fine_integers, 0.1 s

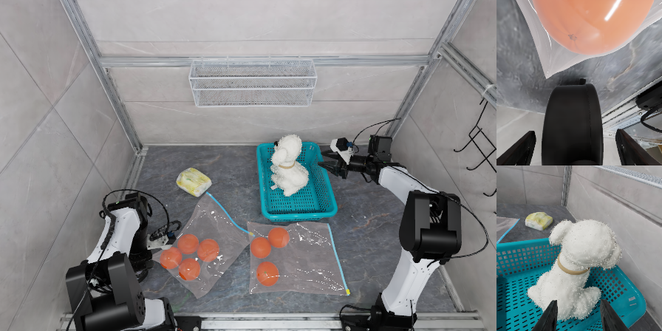R 492 -200 197, 44 85 -29, 90 -40 20, 43. L 167 411 89, -22 26 -94, -85 -52 5, 81. Camera -116 66 889, 64 0 -77, 0 -100 0
49158,-19951,19743,-17335,-13218,-14676,4255,16655,41142,8890,-25915,14651,4970,8089

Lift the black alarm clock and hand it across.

49130,-19931,19749,-17316,-13214,-14669,4272,16870,41280,8688,-25907,14615,4980,8152
